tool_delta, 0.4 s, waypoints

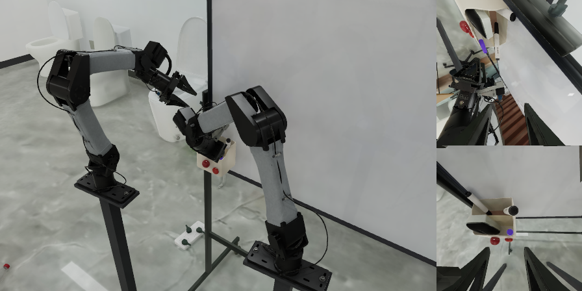R -6 675 978, 31 69 65, 82 15 -55, 56. L -92 519 1058, 85 52 -10, 41 -53 74, 52. Camera 1695, 0 56 83, 100 -1 0

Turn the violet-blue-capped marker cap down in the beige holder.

R503506561495501500501 L500500500500500500499
